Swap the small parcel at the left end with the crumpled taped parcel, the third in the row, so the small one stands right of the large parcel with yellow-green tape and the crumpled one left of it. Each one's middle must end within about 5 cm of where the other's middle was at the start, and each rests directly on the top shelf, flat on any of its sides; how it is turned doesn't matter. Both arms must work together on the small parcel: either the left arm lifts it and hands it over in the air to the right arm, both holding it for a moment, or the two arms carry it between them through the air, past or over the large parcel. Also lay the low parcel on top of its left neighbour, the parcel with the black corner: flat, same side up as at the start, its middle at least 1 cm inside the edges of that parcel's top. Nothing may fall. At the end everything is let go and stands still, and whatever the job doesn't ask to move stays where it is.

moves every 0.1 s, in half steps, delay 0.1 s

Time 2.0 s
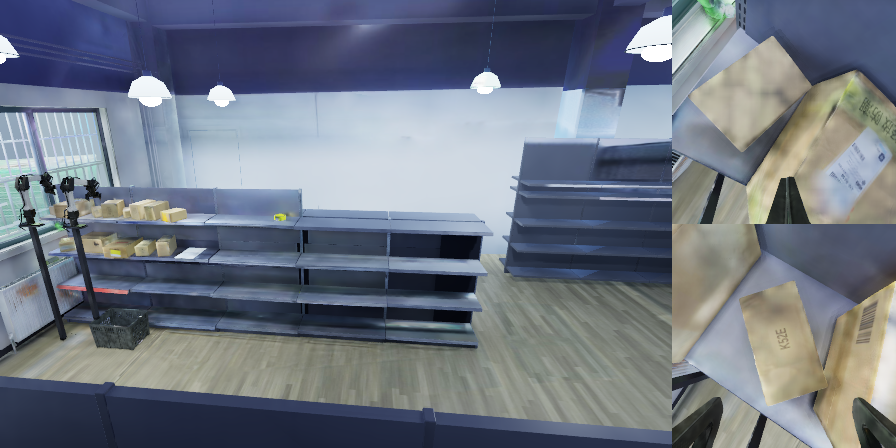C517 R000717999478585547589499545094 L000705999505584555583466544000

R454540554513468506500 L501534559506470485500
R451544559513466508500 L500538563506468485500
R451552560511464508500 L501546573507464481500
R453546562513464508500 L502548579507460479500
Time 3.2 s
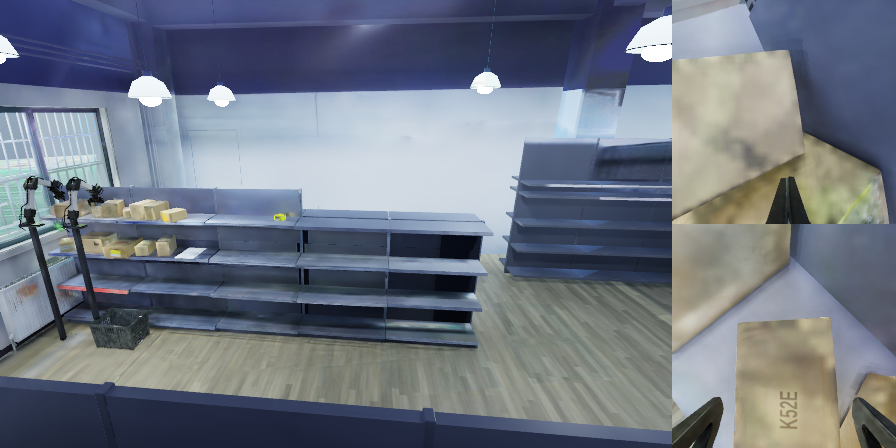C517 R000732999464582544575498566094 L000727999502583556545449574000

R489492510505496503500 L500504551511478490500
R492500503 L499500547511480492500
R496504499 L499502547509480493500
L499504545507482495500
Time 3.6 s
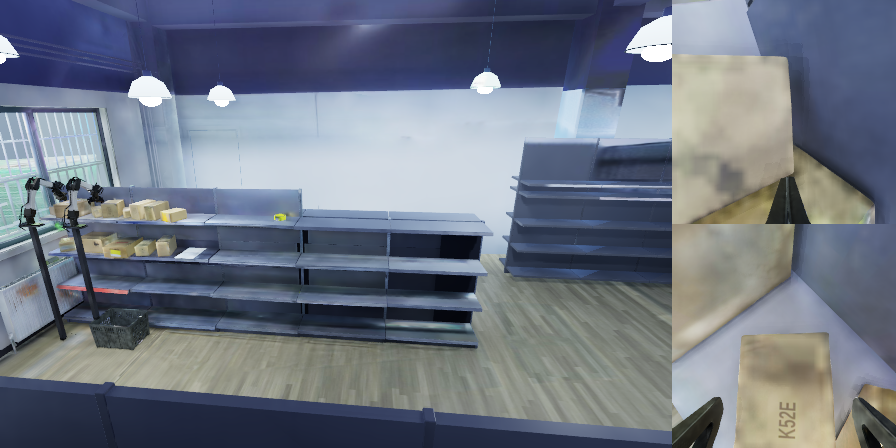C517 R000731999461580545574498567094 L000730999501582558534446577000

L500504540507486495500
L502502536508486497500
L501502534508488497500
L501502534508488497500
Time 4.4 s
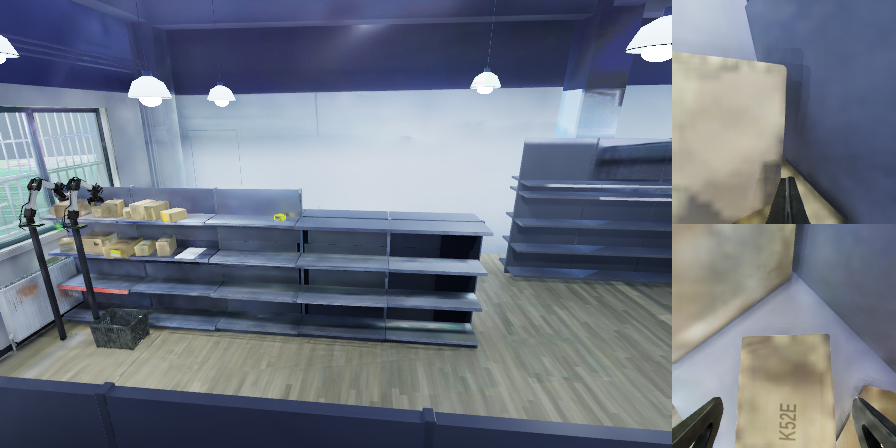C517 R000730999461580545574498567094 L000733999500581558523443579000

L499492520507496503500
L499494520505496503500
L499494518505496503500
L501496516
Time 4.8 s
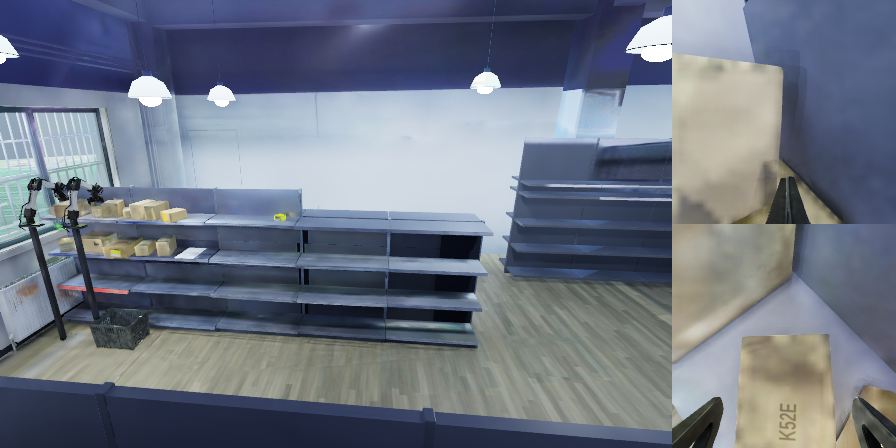C517 R000731999461580545574498567094 L000733999499581559523442579000

L499498508
L501500504
L498500502
hold
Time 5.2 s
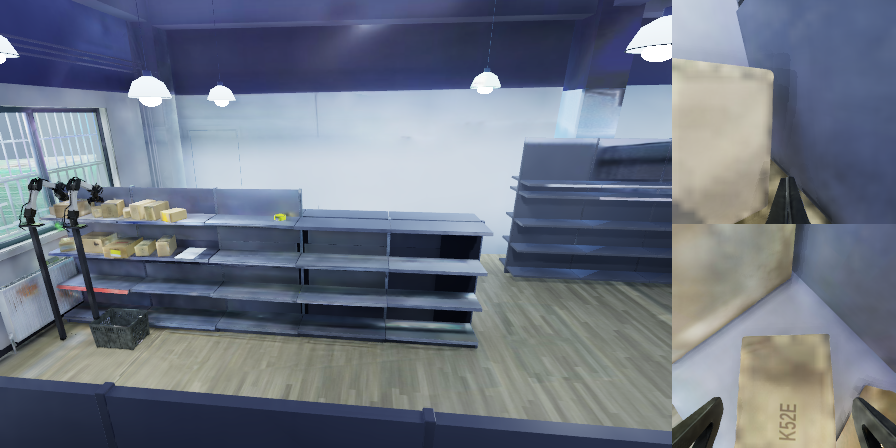C517 R000731999461580545574498567094 L000733999498580560523442578000

hold
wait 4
R497520505500498500500 L503514508
R491538509 L508526515
R490554512 L507538521
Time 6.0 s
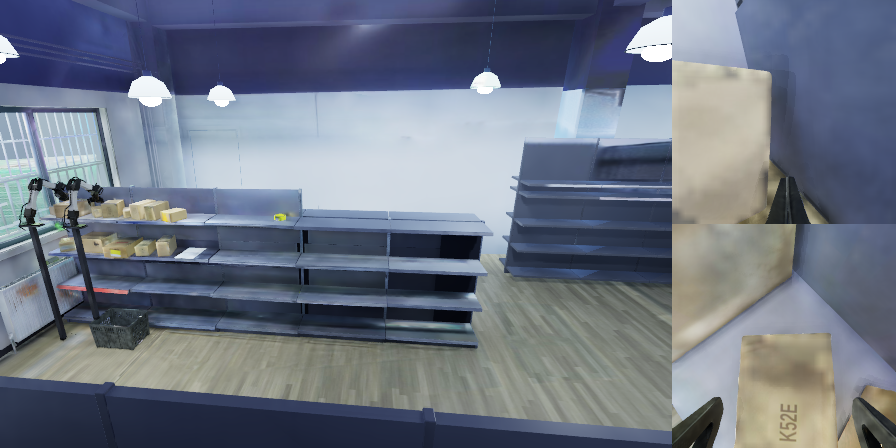C517 R000733999461580545574498568094 L000734999498580560523442578000

R490556512 L505540521
R492548515 L502536524
R493542519 L498530527
R497526517 L499516520
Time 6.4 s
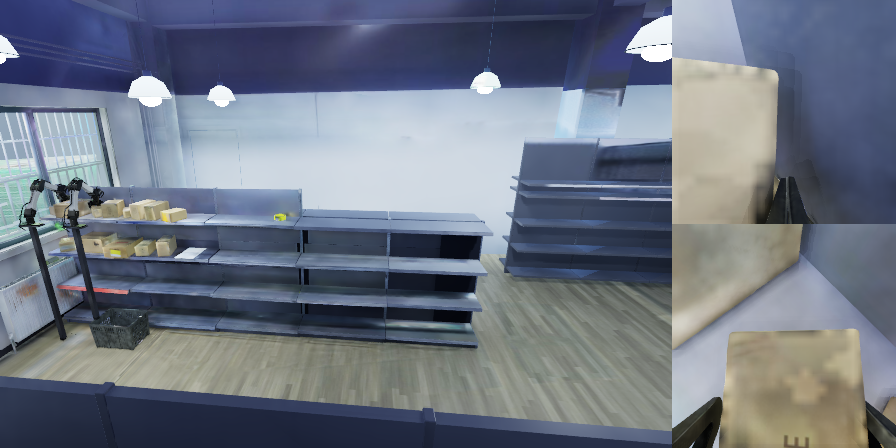C517 R000743999460581543573499569094 L000741999498580560523442578000

R498512512 L500510510
R502498510 L493506491
R501494508 L486506478
R503496506 L480508465
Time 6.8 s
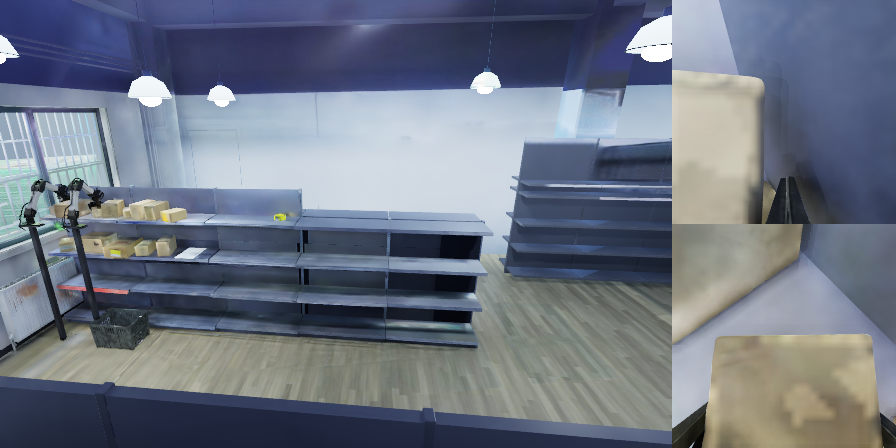C517 R000745999460581544572498569094 L000742999498579561523441577000

R503498504 L476508449
R503498504 L472506436494502499500
L466508426490502500500
L463512423488502500500
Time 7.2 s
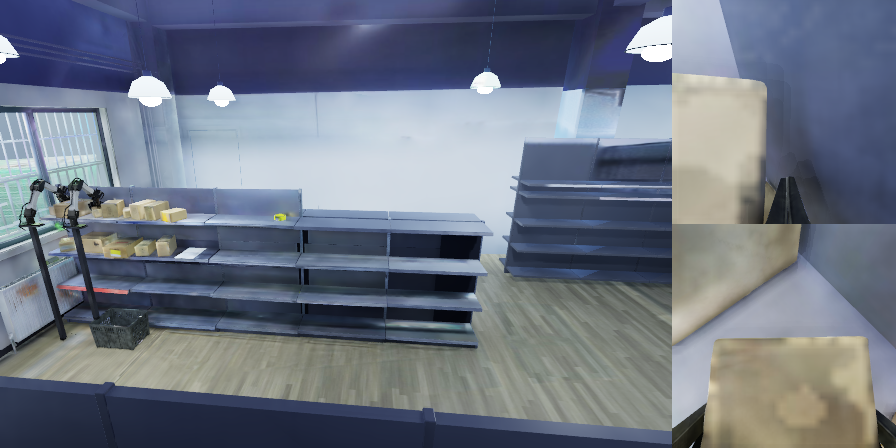C517 R000744999460580544573498569094 L000741999498576565522437574000

L463516421486502500500
L463518419486502500500
L465520419486504500500
L470522428484504501500
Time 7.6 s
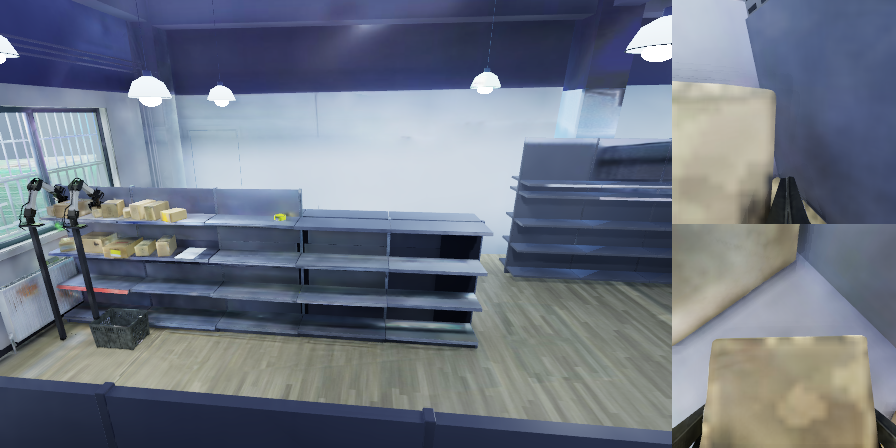C517 R000744999461580544573498568094 L000740999497575566522436574000

L480524438484504501500
L488526447482504501500
L493522459484504501500
L495520466482502499500
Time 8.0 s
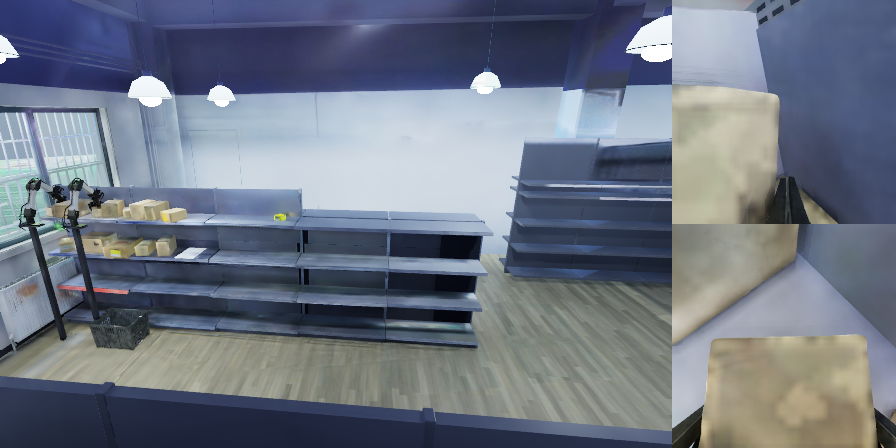C517 R000745999461581544573498568094 L000740999498575566522436573000

L498518472484502499500
L499516478484502499500
L501516484486502500500
L502514489486502500500
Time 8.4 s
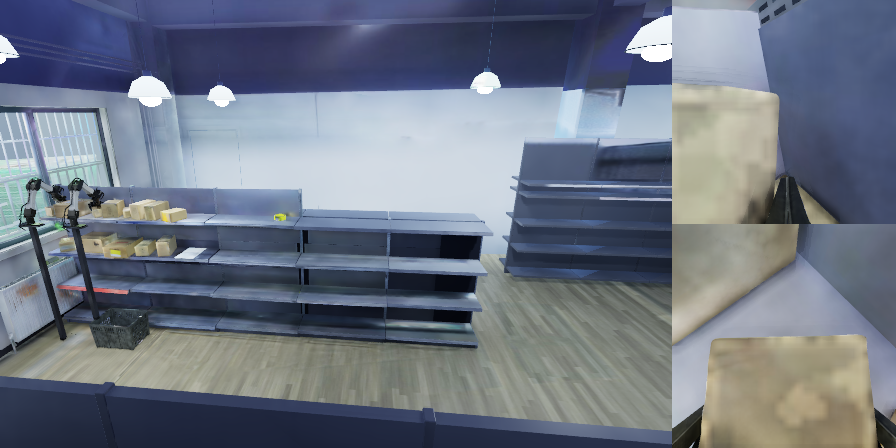C517 R000745999461581544573498568094 L000740999498576565522437575000

L501512494488502500500
L499510494490502500500
L500510488490502500500
L499512484490502500500
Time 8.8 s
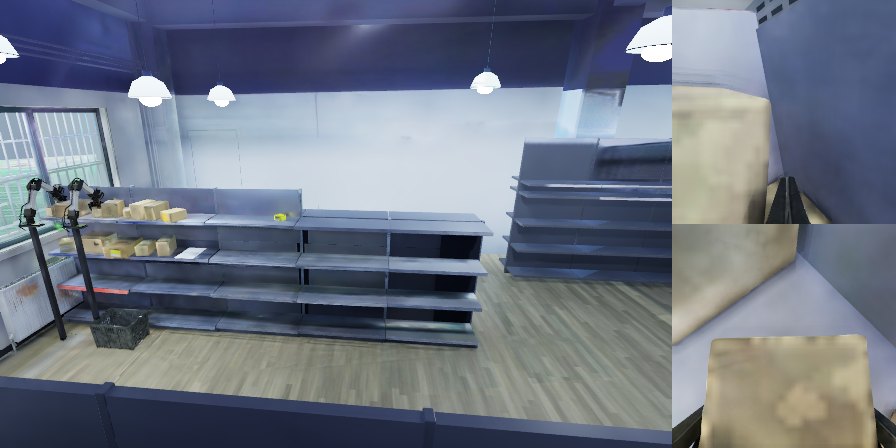C517 R000745999461581544573498568094 L000740999498577563522439576000

L499512484492502499500
L500512486492502499500
L500512486492502499500
L500510488494502501500
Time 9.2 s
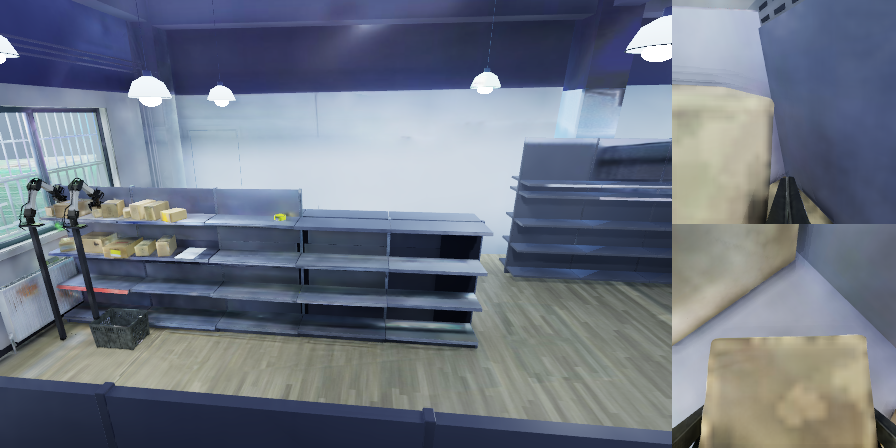C517 R000745999461581544573498568094 L000740999498578562522439577000

L500508490
L501506492
L501508492
L501506492
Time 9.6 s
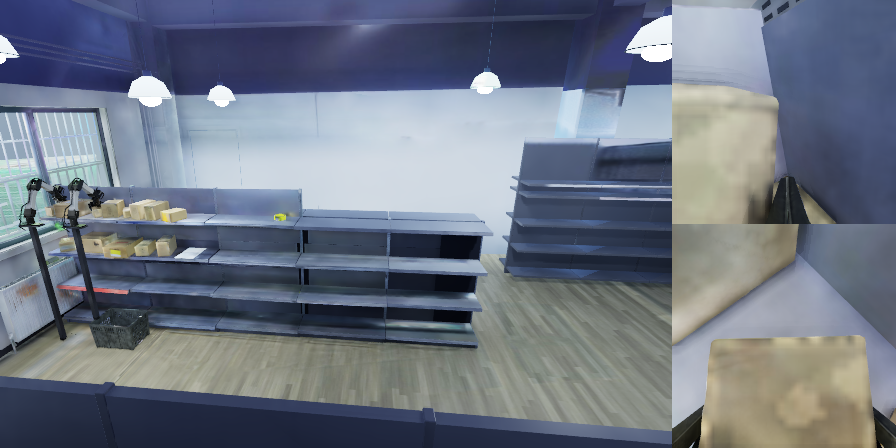C517 R000744999461580545573498568094 L000740999498579562522440577000

L501506492
L501506492
L499506492
L501506492
L501506494
L501506494
L499506494
L499506494
L501506494
L501506494
L501504494
L499504494
L499504496
L501502496
L501502496
L501502496
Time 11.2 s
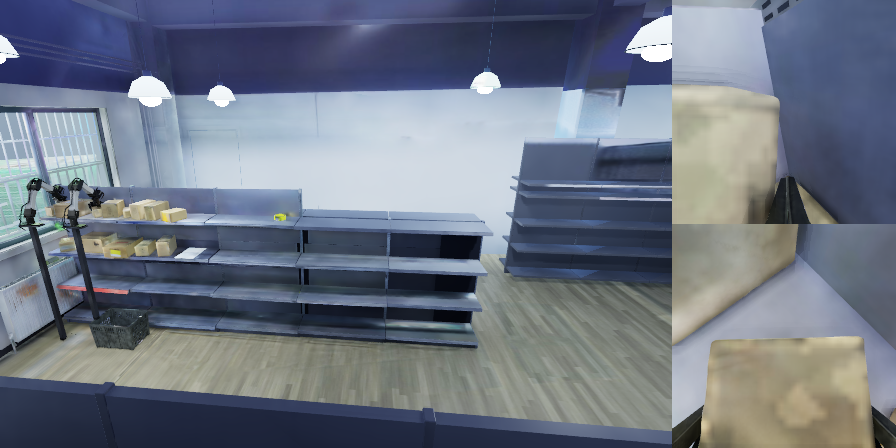C517 R000744999461580545573498568094 L000741999498579562523440577000

L499502496
L501502496
L501502496
L501502496
L499502496
L499502496
R500500498498500500494 L503508508491496497504
R500500498500500500494 L509516519484496499500
R500500498498500500488 L511526529473492498500
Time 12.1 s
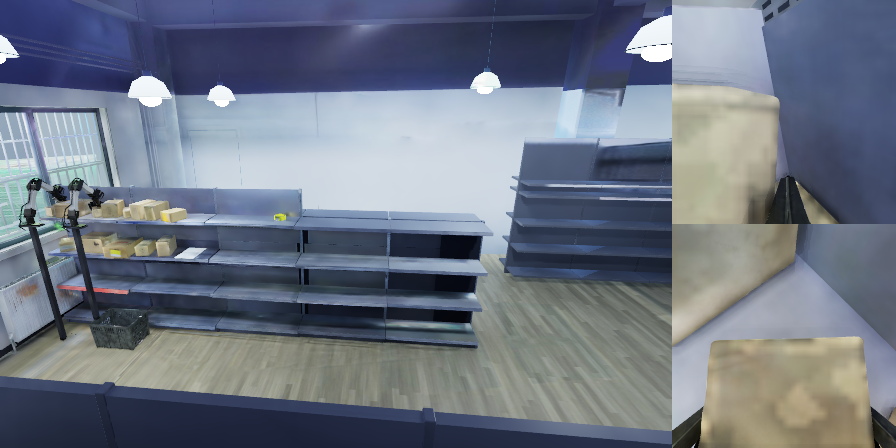C517 R000744999461580545573498568089 L000741999498580559523443579000

R500502498498500500488 L513538541469488497500
R499478496498500500488 L503534520476490500500
R497454496498500500488 L493522497486490500500
R493428497500502500488 L480510477490492502500
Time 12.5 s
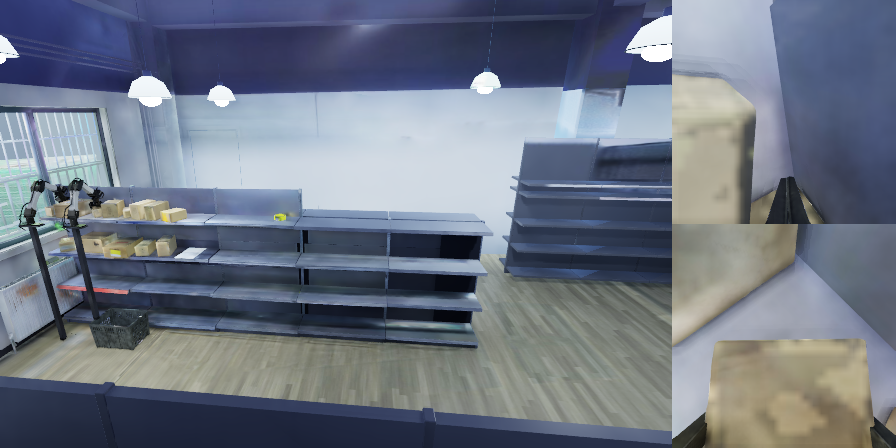C517 R000743999461581543573499568081 L000745999499588548521453586000

R488408498502504500494 L473510468490492502500
R481390495504506499494 L470508454486494500500
R474372492506508501494 L463508445482494501500
R478380491508508501504 L462508451484494501500
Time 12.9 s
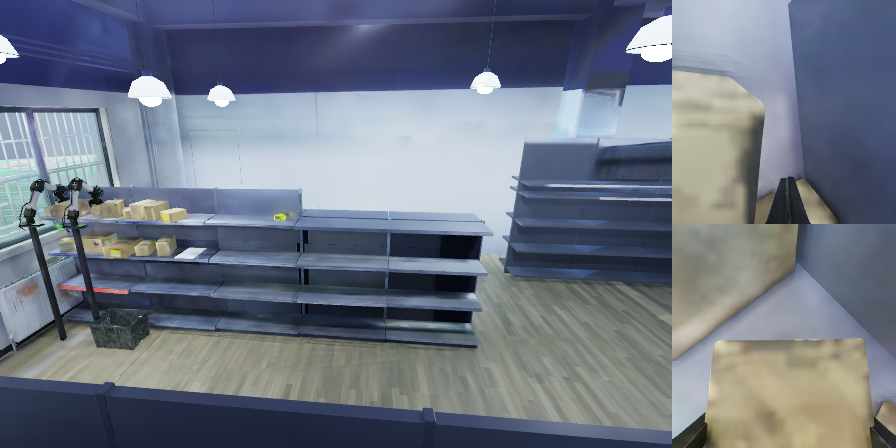C517 R000735999462582542574500567081 L000746999498590544521457588000

R483378493506510501500 L460506452484494501500
R484380490504512501500 L462500453486496500500
R484380490504512501500 L464494455488496500500
R476376488504512501500 L463490457490498500500
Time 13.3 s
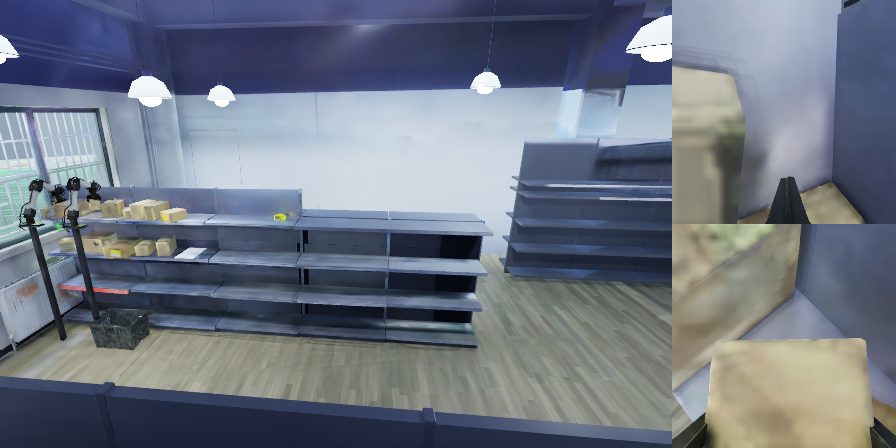C517 R000722999464582544576499564081 L000749999498593536520465592000

R471372486504514501500 L465486461492498499500
R470376487506514501500 L467480469496498499500
R456392491506514501500 L470474474498498498500
R444410493502514502500 L470470478500500500500
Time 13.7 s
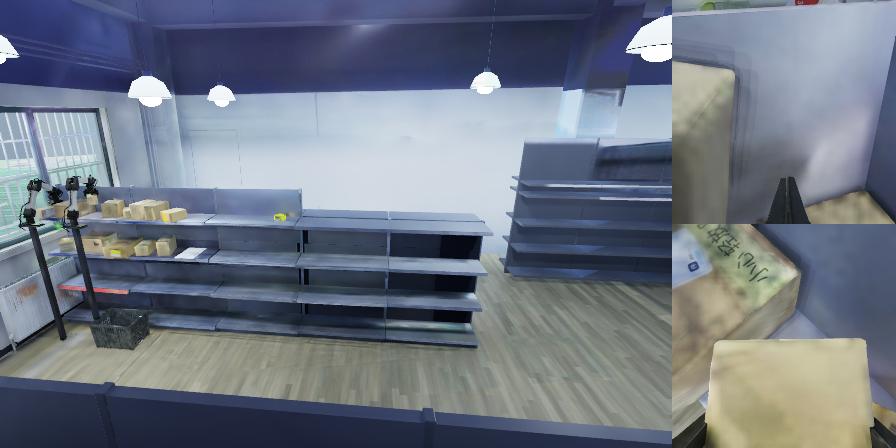C517 R000709999465581547579498562081 L000751999498596527519474595000

R441428495502514502500 L473468484502500500500
R432452503500514500500 L477466494506500501500
R428484507496516499500 L482466503510500500500
R425502512494518499500 L483466509512500500500
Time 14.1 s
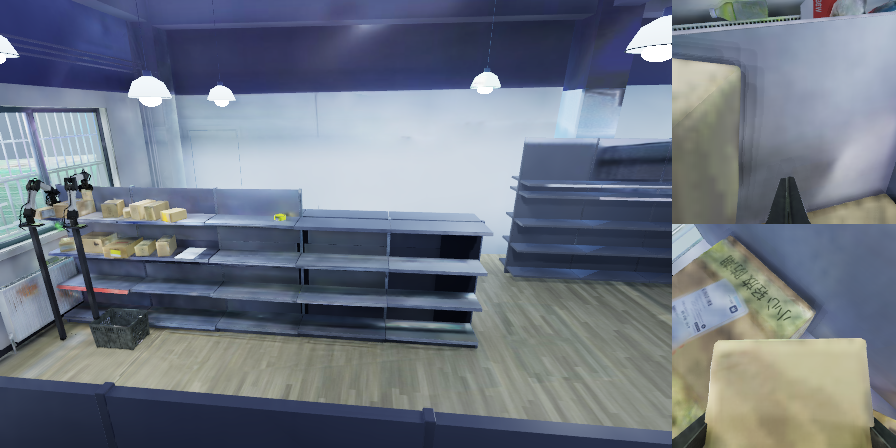C517 R000697999466579550580497560081 L000751999499598521519479596000

R421506515496518499500 L486466514514500500500
R424500516500518500500 L487466520514498500500
R424494520502518502500 L490468524514498502500
R428498520504516501500 L496462541514498502500
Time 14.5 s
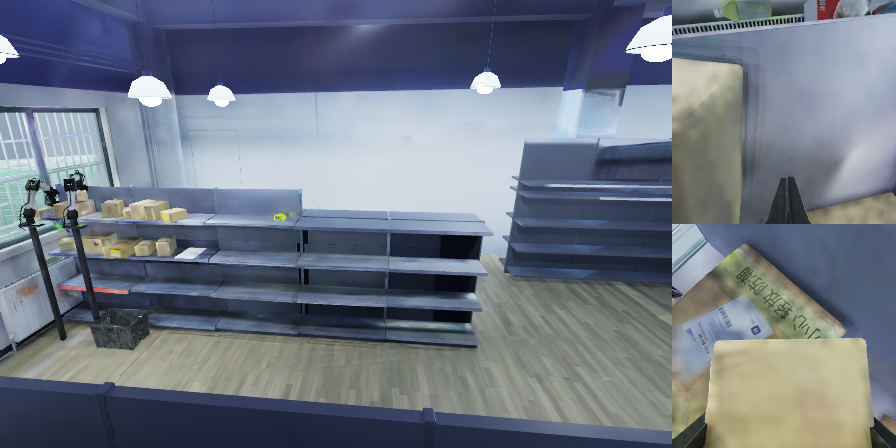C517 R000700999468582548582498557081 L000751999499598520519480596000

R438500520504516501500 L501458555514498502500
R450504516502516500500 L504454564516498501500
R462500514502514500500 L503458572518498501500
R480494511504512499500 L504474564516498501500
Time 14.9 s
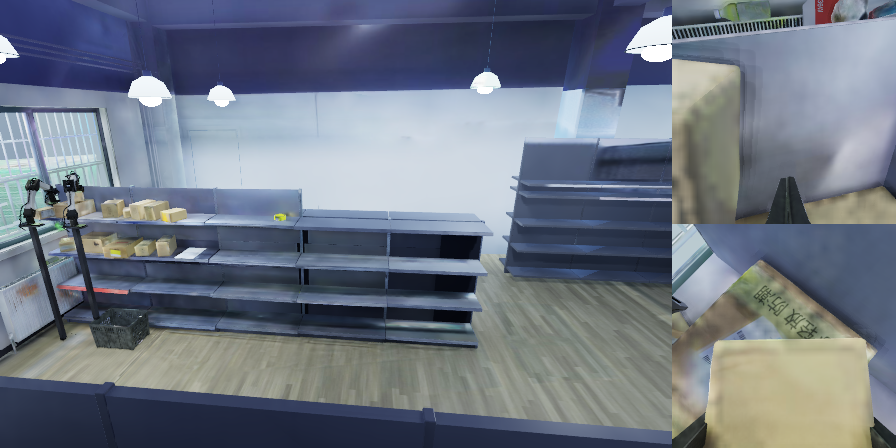C517 R000702999470582549585499553081 L000746999499598521519479596000

R491500506504510499500 L505484554514498500500
R497504505504508499500 L502486548514496502500
R495508507506508501500 L500482551516496501500
R493514507506506501500 L500480553516496501500
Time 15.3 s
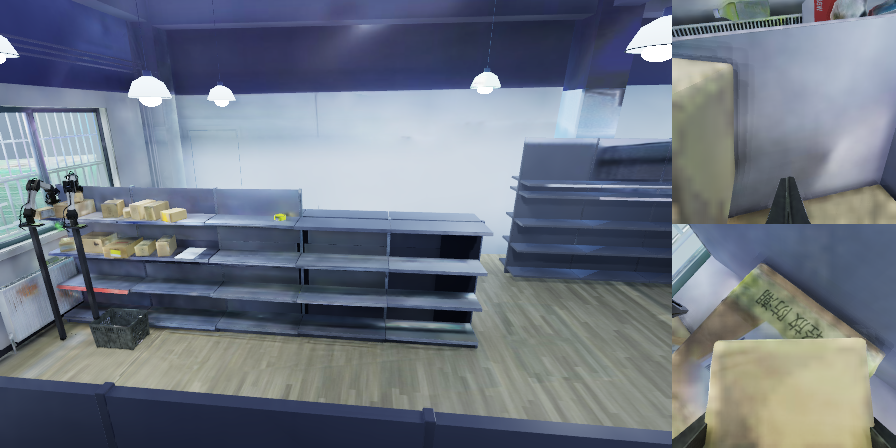C517 R000704999472582549586499552081 L000747999499598520520481596000

R491506507506506501500 L500480553516498501500
R491496507509504503500 L499482547516498501500
R495500505507504503500 L499488533512498502500
R495506505507504503500 L498494523508498501500
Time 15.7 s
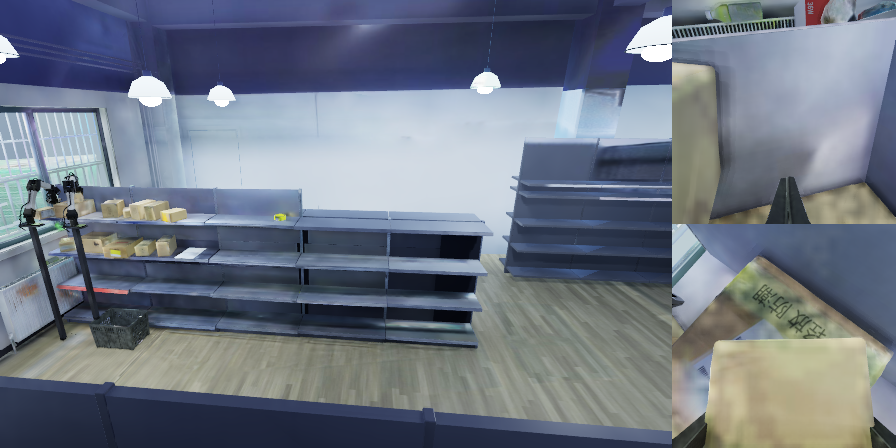C517 R000707999472582550586498551081 L000745999499597523519477596000

R496506501506504501500 L499496516506500501500
R499504496 L498498512
R501504494 L499498504
R501502494
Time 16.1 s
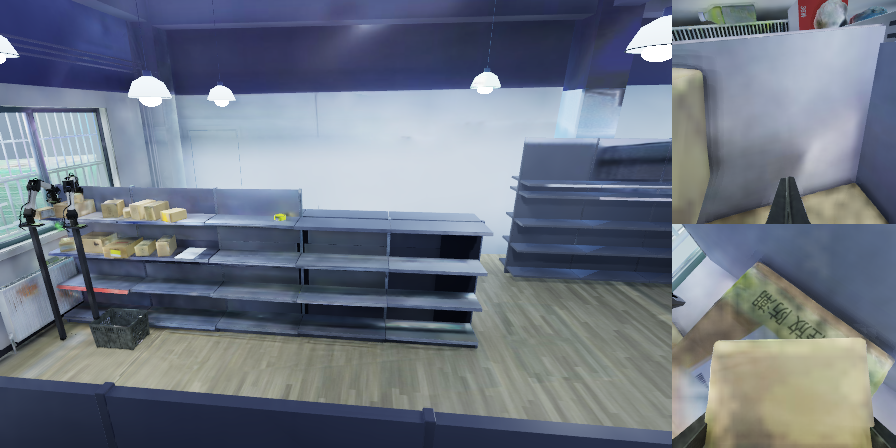C517 R000707999472581552586498551081 L000745999498597526518475595000

R501502494
R501502494
R501502494
R501502494
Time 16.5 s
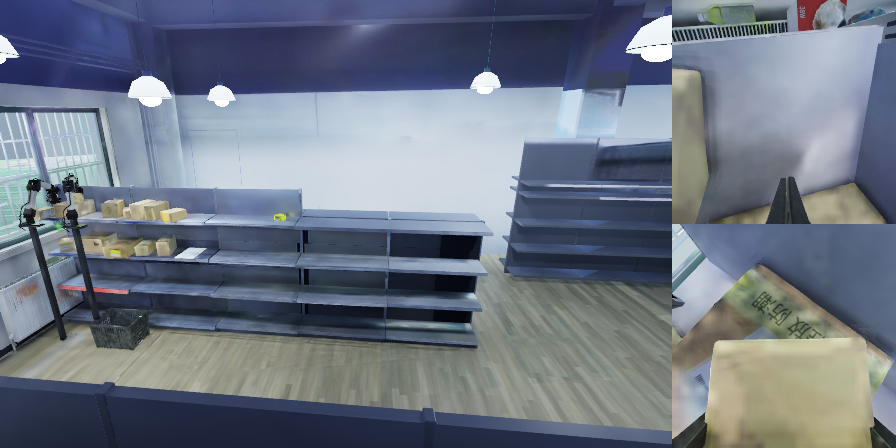C517 R000707999472580553586497550081 L000745999498596526518475595000

R501502494
R501502496
R501502496
R501502496
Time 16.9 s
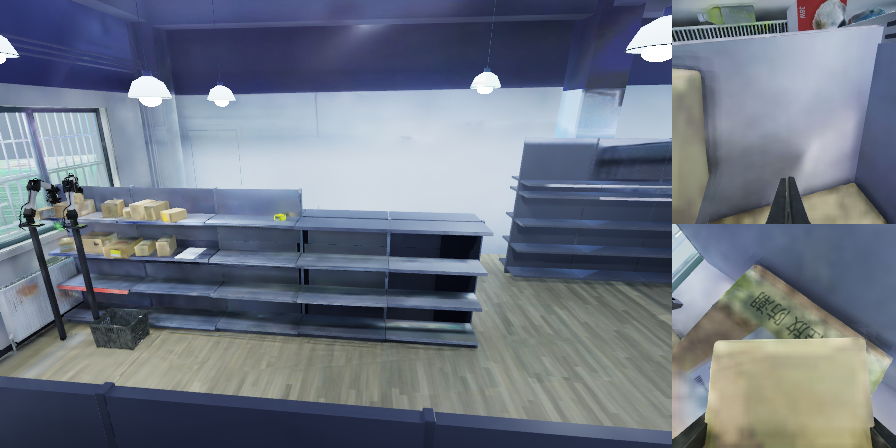C517 R000707999473580553587497549081 L000745999498596526518475595000

R501502496
R501502496
R501502496
R501502496498498500514 L500500500500500500490
R501502496498498500513
R499502496498498500509
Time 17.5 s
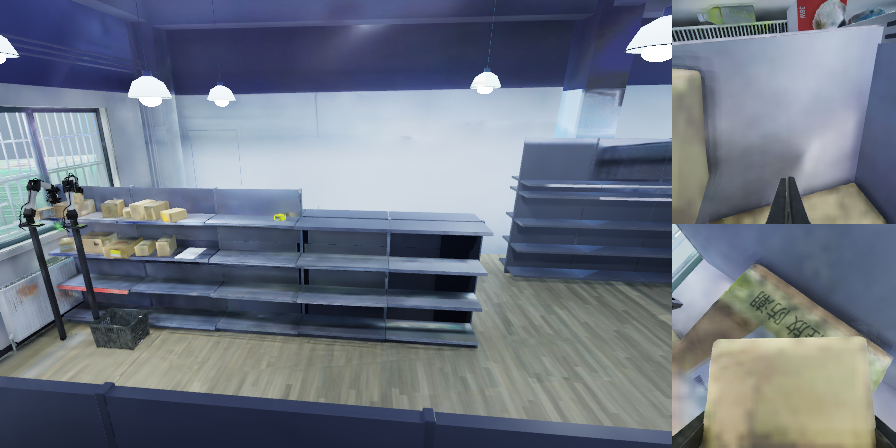C517 R000709999474581552587497549093 L000745999498596526518475595000

R496490503
R496488503
R497486505
R497488505 L504490510
R497488505 L507480517
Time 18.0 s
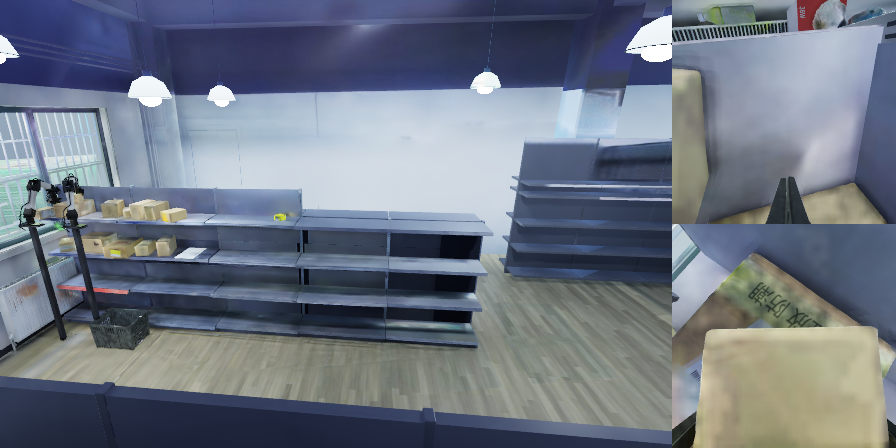C517 R000709999474582551587497549093 L000745999498596526518474595000

R497488505 L508452515
R497488505 L508434501
R499488504 L506448487492498499500
R502476498 L494464473496506501500
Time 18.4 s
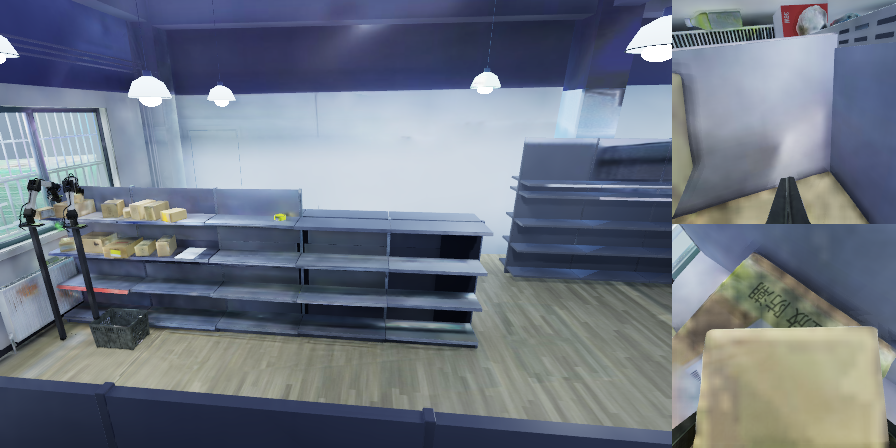C517 R000709999474582551587497549093 L000736999498595532520469593000

R506464489 L485480458498516500500
R511454480 L472484452507530503500
R516446473 L462470451519540505500
R517438469 L450454463532544507500
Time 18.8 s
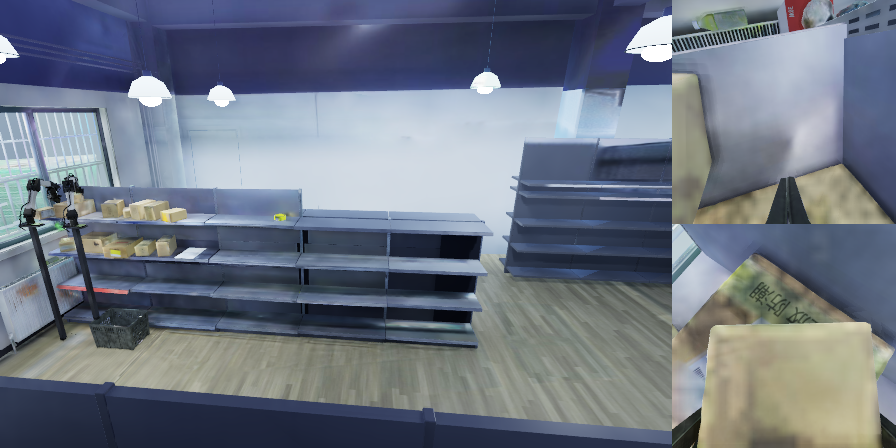C517 R000706999474582552587497549093 L000737999501596528530473592000

R519438467 L450448476540548508500
R522440458 L457452485542552508500
R523438452502498500500 L461460484542556508500
R514446433511488494500 L463462484542556510500
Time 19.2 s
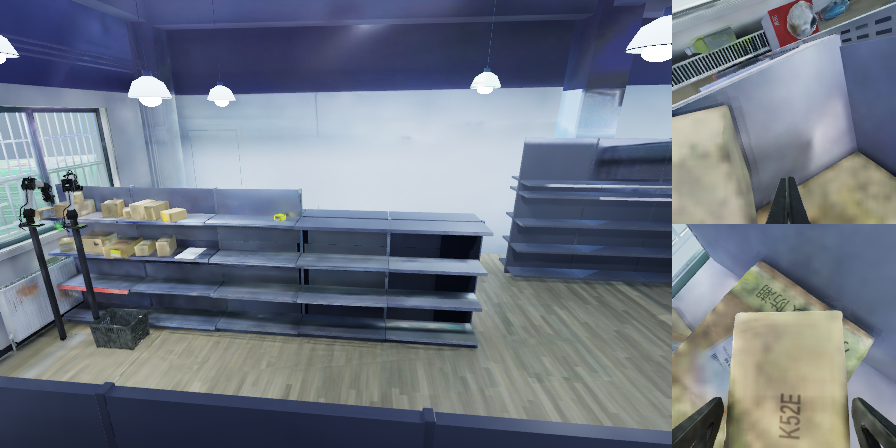C517 R000699999473581552587497549093 L000734999505592538546464581000

R501456417518478489500 L463460484544556511500
R491480408525470482500 L465458483544556511500
R480488422534468482500 L467456483547556513500
R482498438540470482500 L467458481547556515500
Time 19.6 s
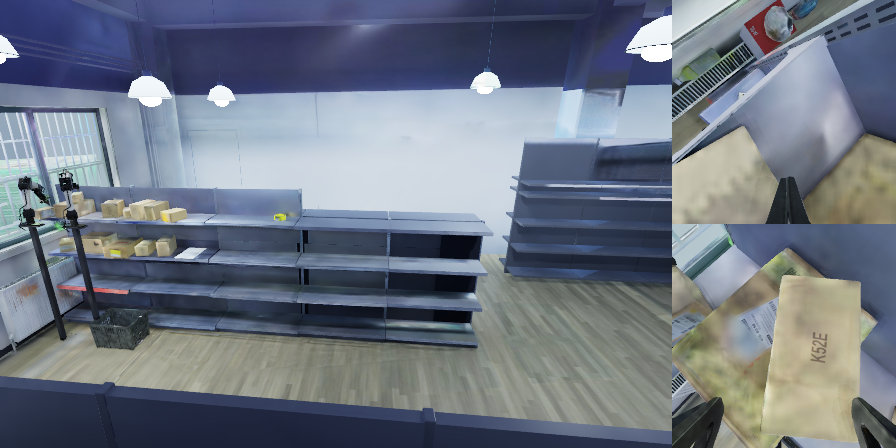C517 R000693999470580552580492559093 L000734999513586549564455563000

R483502446544470483500 L470460478547556515500
R480504451546472483500 L470462478547556517500
R478502453548472484500 L472462478549554516500
R471506460548474484500 L476462475549554516500
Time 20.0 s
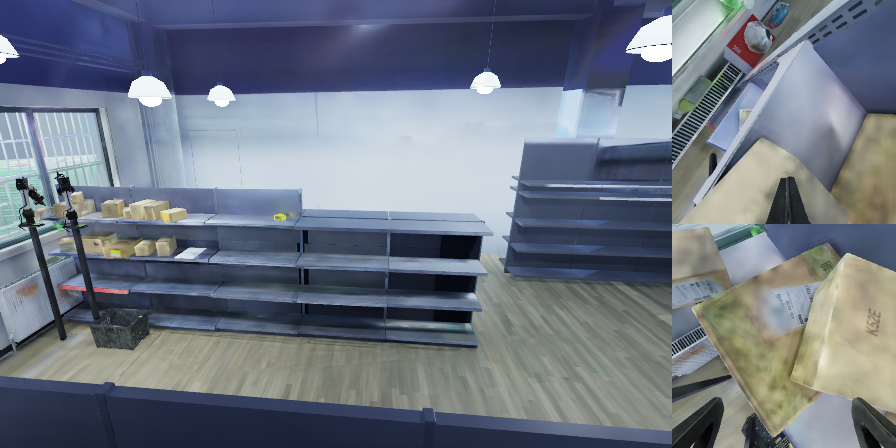C517 R000697999466575556566477571093 L000734999521579558578450539000

R472514462548476484500 L476462474550554518500
R467524469550476484500 L478466473550554518500
R465532473550478484500 L479474471550552518500
R475514496539488492500 L495484479538540510500
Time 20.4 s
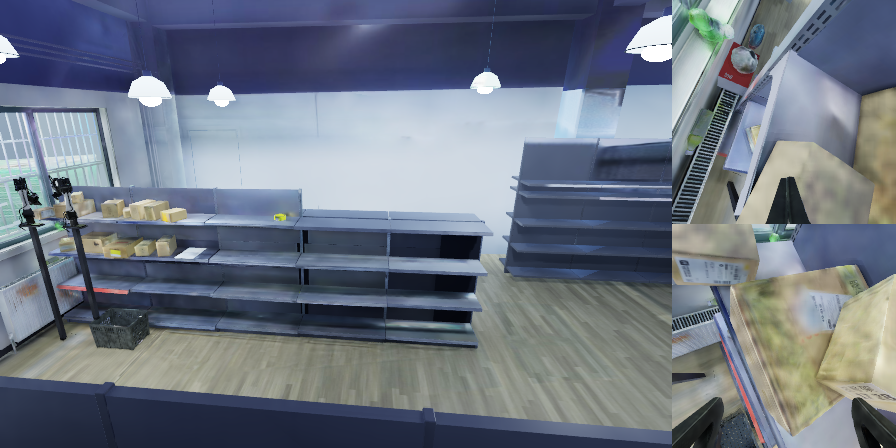C517 R000703999461569561549459577093 L000730999528569567588453511000

R472516502540488494500 L499496478536538508500
R468520503542488495500 L498504476533538507500
R473524498538490494500 L500504478529532503500
R467532495537488492500 L496506474531532503500
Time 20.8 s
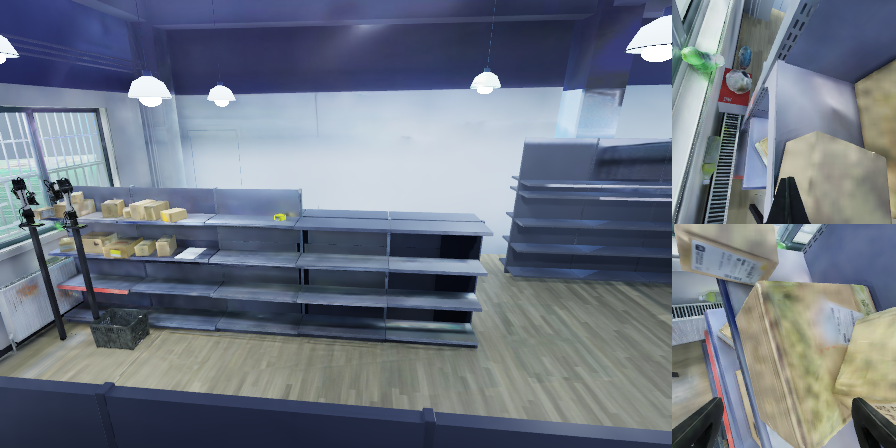C517 R000710999458563565537446576093 L000730999535561571591460490000

R460530502540488494500 L496500476533534505500
R464534506536492494500 L499494480533530503500
R462554504535490490500 L499498480535530503500
R460564506537490488500 L503500479537532502500
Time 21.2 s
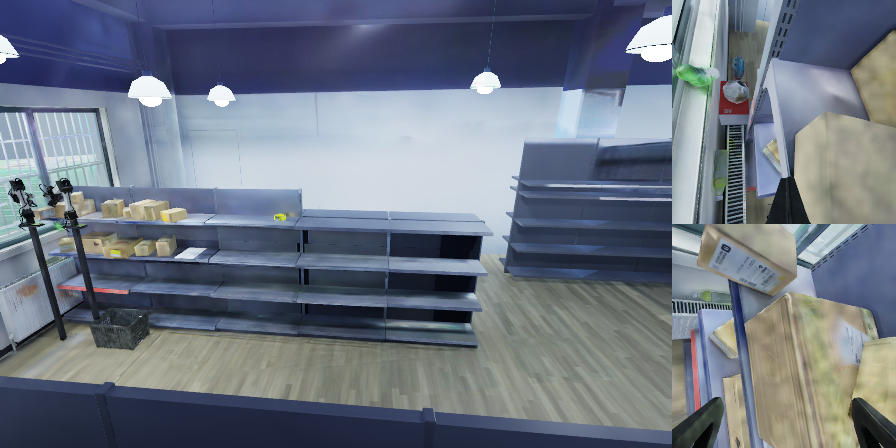C517 R000717999453555569526434570093 L000733999542554573591469471000

R465558508533492491500 L503500483535530501500
R461560508535492490500 L512510484534530499500
R464552514535492492500 L518512487534528499500
R464552514535492492500 L520514489534526497500
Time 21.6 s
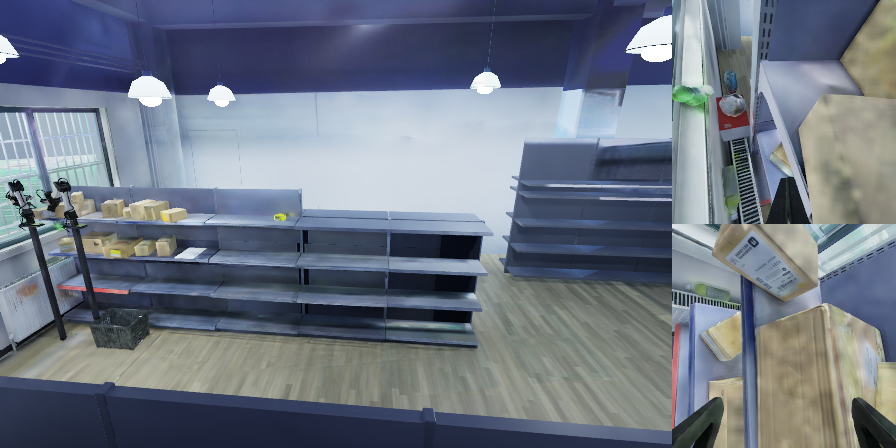C517 R000727999451551571516425565093 L000737999549548572587477456000

R480536513528496496500 L518502489527518494500
R484526515524498498500 L517498491525514492500
R488520516522500500500 L515494496523510490500
R488530514520500499500 L514498498520510489500
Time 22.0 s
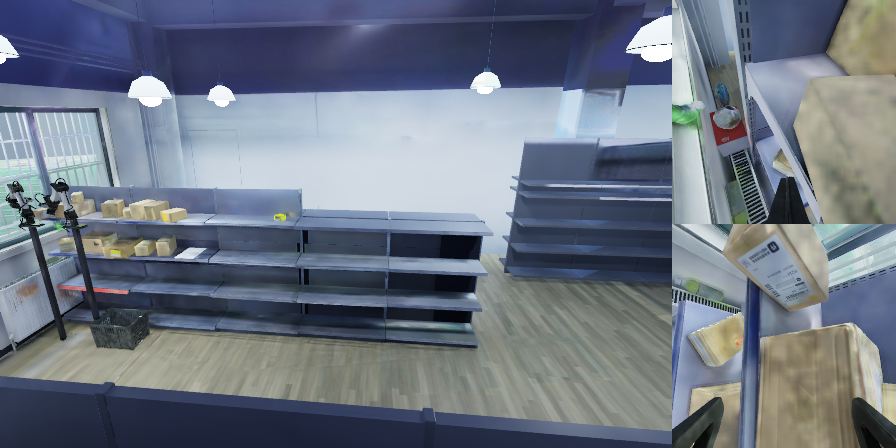C517 R000732999447544572509418557093 L000742999556542571581486444000

R494538511517500495500 L515502496516508487500
R498534511515502496500 L515498496514506486500
R500528510514502496500 L515492496514504486500
R500528510514504496500 L514490498512504486500
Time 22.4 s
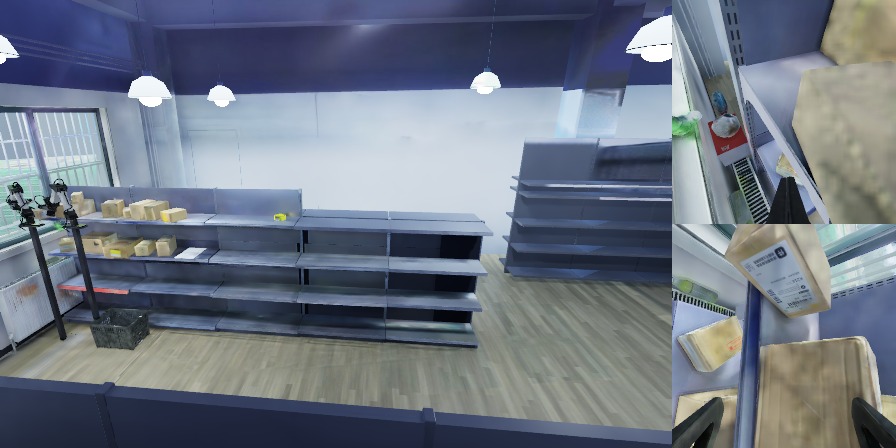C517 R000736999446542573506415553093 L000745999559539570579489439000

R501530508512502496500 L514492498512502484500
R501532508512502496500 L514494498510502484500
R503526508510504498500 L514492496507500483500
R505520507508504499500 L512486496507500483500
